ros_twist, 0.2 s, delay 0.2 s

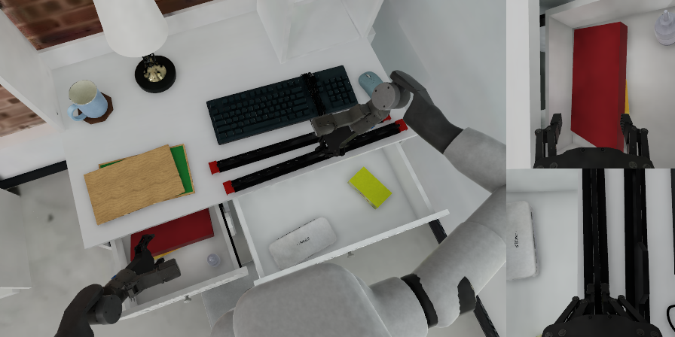R 391 -258 57, -1 55 -84, 100 1 0, 8. L 305 263 -39, 48 -42 -77, -85 1 -53, 72. Camera 105 44 1028, 30 -11 -95, -34 -94 0

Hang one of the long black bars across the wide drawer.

right_twist: {linear: {x: 0.001, y: 0.001, z: -0.006}, angular: {x: 0.00, y: 0.00, z: 0.00}}
right_gripper: {position: 0.000}
left_twist: {linear: {x: 0.000, y: 0.000, z: 0.000}, angular: {x: 0.00, y: 0.00, z: 0.00}}
left_gripper: {position: 0.072}
